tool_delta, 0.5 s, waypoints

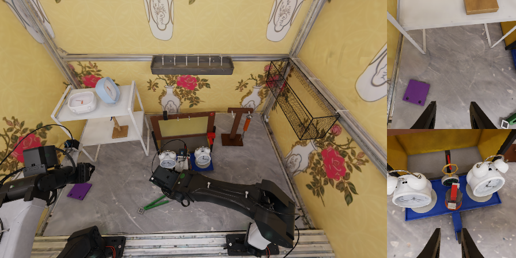R -40 662 324, 3 69 72, 100 1 -5, 25. L -414 586 292, -2 78 62, 100 -1 4, 44. Camera 801, 1 76 65, 100 -1 0

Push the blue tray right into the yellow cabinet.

R408532503515519486479 L500500501500500499500
